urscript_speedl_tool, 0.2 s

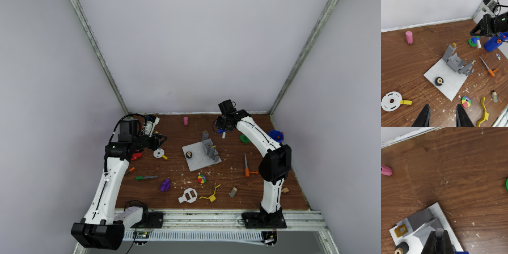R 174 711 596, -6 85 52, 96 20 -22, 8. L -146 594 430, 59 56 58, 80 -29 -53, 32. Camera 910, -1 77 64, 100 2 0

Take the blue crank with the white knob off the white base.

speedl(in_tool([0.021, -0.084, -0.062, 0.21, 0.18, 0.13]), a=5) # right
rq_move(255) # right
speedl(in_tool([-0.002, 0.001, -0.001, 0.00, 0.00, 0.00]), a=5) # left
rq_move(169) # left
